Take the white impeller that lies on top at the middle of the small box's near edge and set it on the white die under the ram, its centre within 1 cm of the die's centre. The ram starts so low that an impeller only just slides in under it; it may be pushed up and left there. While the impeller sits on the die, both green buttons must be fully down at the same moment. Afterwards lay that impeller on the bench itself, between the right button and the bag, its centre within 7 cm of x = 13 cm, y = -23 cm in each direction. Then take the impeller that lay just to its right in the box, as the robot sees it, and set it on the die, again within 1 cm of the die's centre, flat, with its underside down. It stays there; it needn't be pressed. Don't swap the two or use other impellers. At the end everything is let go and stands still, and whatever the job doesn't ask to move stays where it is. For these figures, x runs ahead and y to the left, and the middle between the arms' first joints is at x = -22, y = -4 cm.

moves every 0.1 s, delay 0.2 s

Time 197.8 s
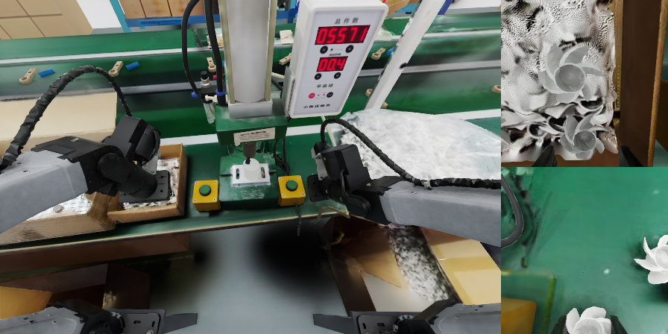C556 R550635324489579561598499518031 L444622309496596528599501510047

R501502498
R501502498
R501502498
R501502498
R501502498
R501502498
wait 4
R500500501500500500517 L500504501
R500499501500500500517 L501508503502500500500
R500499501500500500515 L501514503
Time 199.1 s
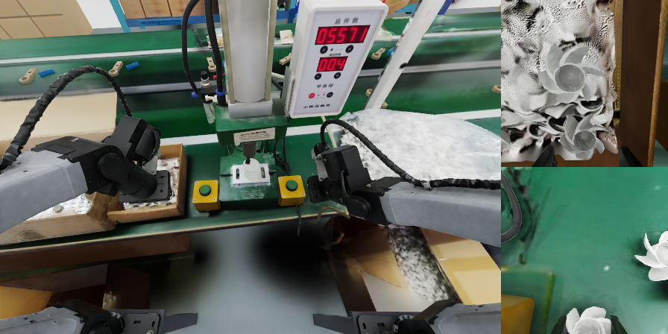C556 R550636324489579560598499519031 L444622309496596528599501510047

L500519501
R500499500 L497524496
L497525495
L497521494
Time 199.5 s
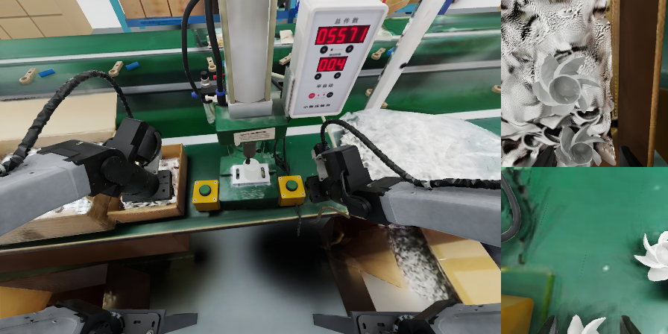C556 R550636324489579560598499518046 L445624311496595531599500510047

R500497500 L497517494498500501500
R501495498498501499500 L498510495498500501484
R503493496498502499500 L498506495497500501484
R503483492497502498500 L498505494497500501460
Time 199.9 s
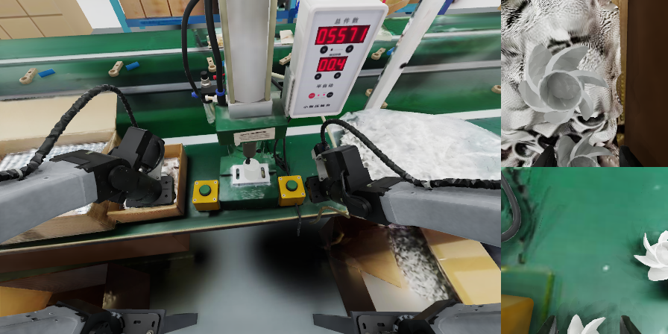C556 R550636323489579560598499519046 L445629310496595531599500510044

R503472491498502499500 L498505494497500501468
R502456489 L498505494497500501471
R500449487 L498505494497500501471
R499449486501502500500 L498504494497500501471
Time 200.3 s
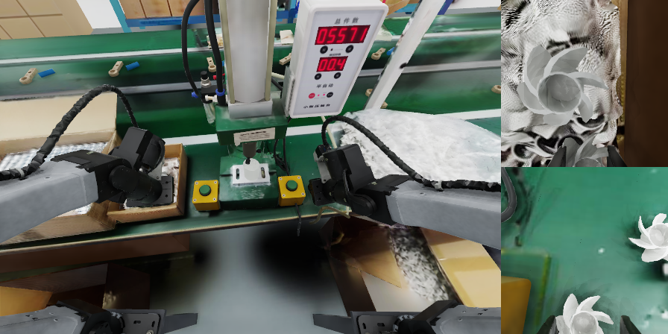C556 R552633320491582556598498519046 L445629310496595531599500510030

R498453487502502500500 L498504494497500501490
R497464491 L497503492496500501490
R497472494502502500500 L497502491496500501490
R497483498502501500500 L498496489495502501490
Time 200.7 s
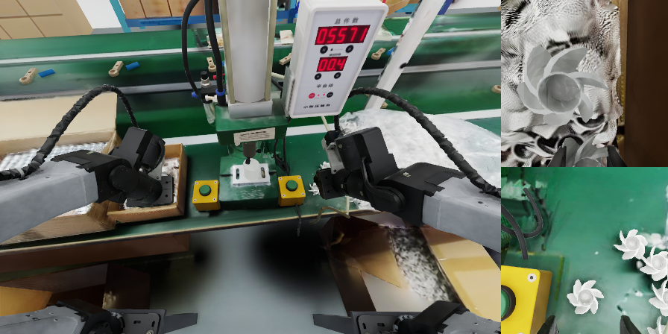C556 R552618318490580559598499518046 L445629310496595531599500510030

R497490500 L499489487493503501490
R497491502503500501500 L504479488494509501490
R497491502503501501500 L508470491496513501490
R497490502503500501500 L520468493497525500490
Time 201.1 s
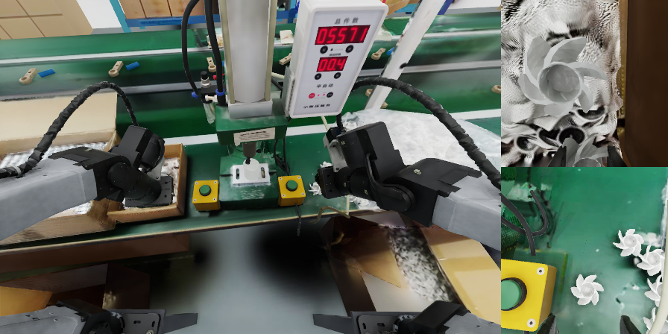C556 R551615316490581558598499518046 L445627309496596527600501509030

R497491502503500501500 L531468494498534500490
R497491502503501501500 L544477495499543500490
R497491502503501501500 L551487497499547501490
R497490502503501501500 L551499500498542501490
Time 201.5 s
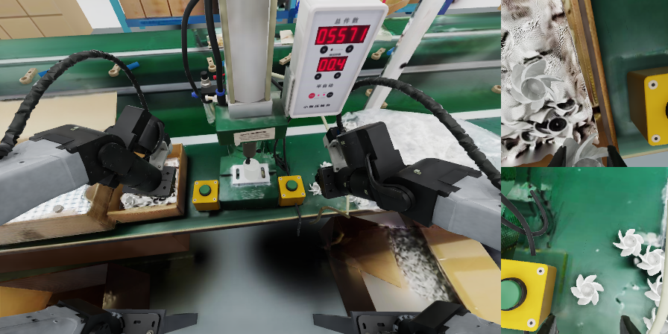C556 R551615316490581558598499518046 L451617311503596528599501486030

R497491502503500501500 L548506504497536502490
R497491502503500501500 L537507505498525501490
R497491502503500501500 L528505506499517500490
R497491502503501501500 L515503503499509500490
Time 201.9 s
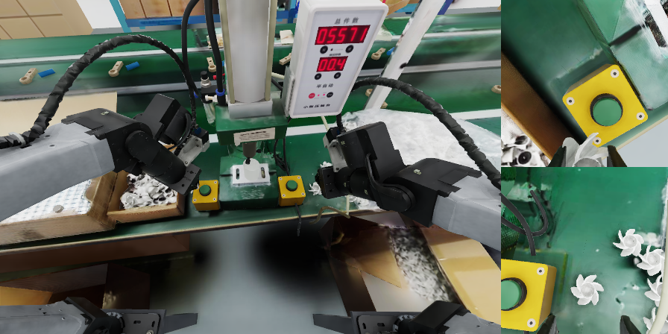C556 R551615316490581558598499518046 L467615313514596525585501448030

R497491502503501501500 L508502503499505501490
R497491502503501501500 L503503500
R497491502503501501500 L501504497499501501490
R498491502503501501500 L500504495
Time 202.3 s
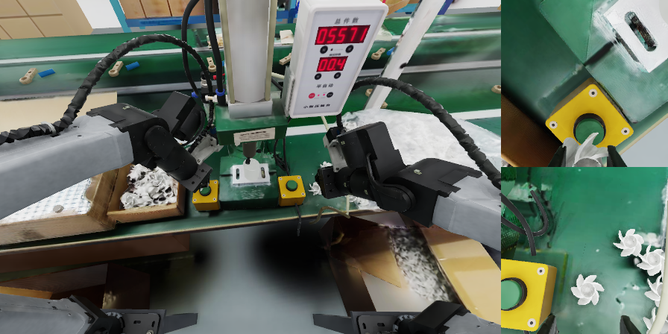C556 R551615316490581558598499518046 L472616315516596523580501440030

R498491502503501501500 L500505495
R498491502503501501500 L499505496
R498492502503501501500 L499505496
R498492502503501501500 L499504496
R498493502 L499504496
R499494502 L499505496
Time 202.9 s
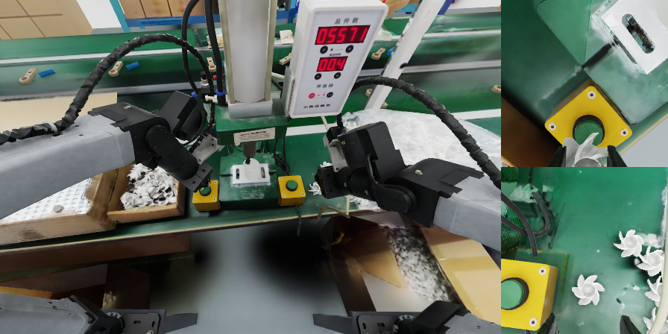C556 R551615316490580559598499519046 L472616315516596523579501439030

R499495502 L499505496
R499495502 L499504496
R499496502 L499504496
R499496502 L499505496
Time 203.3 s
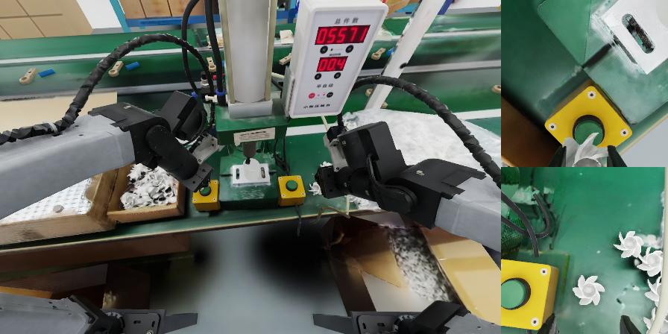C556 R551614316490580559598499518046 L472616315516596523579501439030

R499496502 L499505496
R499496502 L499504496
R499496502 L499505496
R499496502 L499505496
R499496502 L499504496
R499497502 L499504496
R499497502 L499505496
R499497502 L499505496
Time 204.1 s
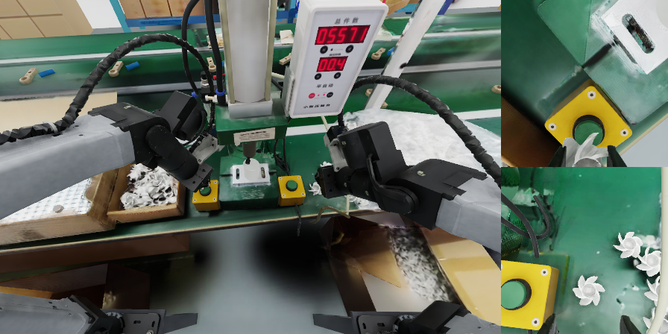C556 R551614316490579560598499518046 L473616315516596523579501439030

R499498502 L499504496
R499498502 L499504496
R499498502 L499504496
R499498502 L499504496
R499498502 L499504496
R499498502 L499504496
R499498502 L498505496
R500498502 L498504497
L499502498
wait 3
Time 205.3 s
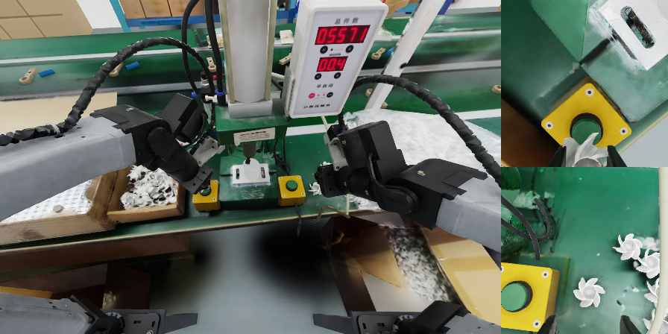C556 R551613317490579561598499518046 L472617314515596522579501439030

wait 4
L500503501
L500506502
L501507503
L502508504501499499490
L502510505
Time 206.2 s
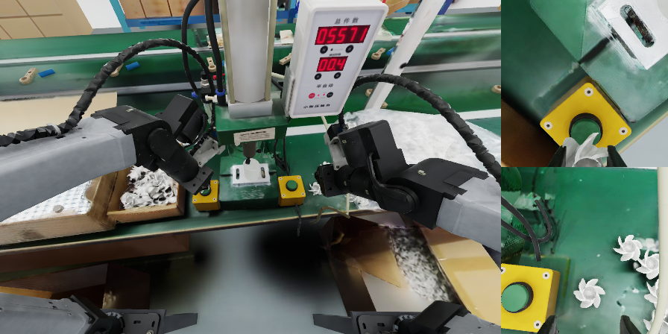C556 R550613317490579561598499518046 L472617314515596522579501439030

L502513504
L502512504
L502511504
L502507503500500500490
